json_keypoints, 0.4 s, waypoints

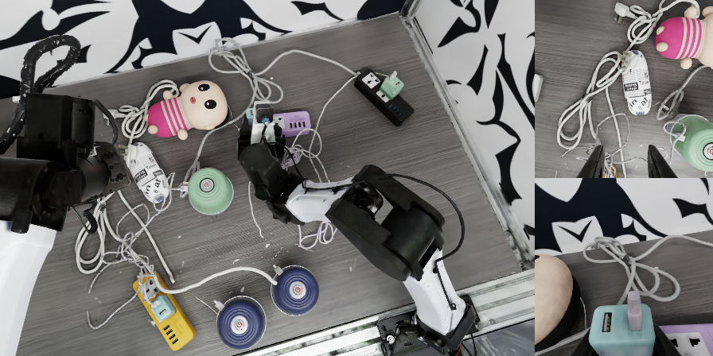R 513 -83 53, 96 -11 -26, -14 -99 -10, 42. L 396 202 224, 41 8 -91, 16 -99 -1, 36. Camera 147 -4 772, 30 -9 -95, -26 -96 1
{"right": {"points": [398.0, -70.1, 83.4, 517.5, -52.4, 55.8, 509.0, -113.4, 49.4]}, "left": {"points": [347.6, 192.5, 333.6, 400.8, 174.1, 223.9, 391.7, 229.7, 224.6]}}

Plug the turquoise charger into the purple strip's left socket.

{"right": {"points": [395.7, -69.9, 88.0, 516.6, -34.1, 59.9, 504.5, -128.3, 50.0]}, "left": {"points": [347.7, 192.6, 333.7, 400.8, 174.3, 224.0, 391.8, 229.7, 224.7]}}
